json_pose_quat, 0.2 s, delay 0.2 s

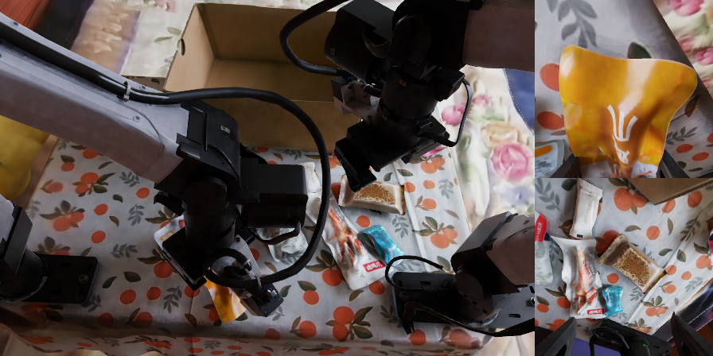R 139 -183 114, 9 -4 -100, 54 -84 8, 84. L 24 44 28, -2 9 -100, -74 67 8, 56. Camera -198 -43 557, 58 3 -81, 5 -100 0
{"right": {"position": [0.139, -0.183, 0.114], "rotation": [0.030, 0.957, 0.286, 0.036], "gripper": 0.084}, "left": {"position": [0.024, 0.044, 0.028], "rotation": [0.009, -0.402, 0.914, 0.046], "gripper": 0.056}}

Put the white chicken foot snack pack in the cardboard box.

{"right": {"position": [0.123, -0.162, 0.093], "rotation": [0.020, 0.952, 0.305, 0.018], "gripper": 0.078}, "left": {"position": [0.028, 0.028, 0.108], "rotation": [0.002, -0.447, 0.895, 0.008], "gripper": 0.053}}
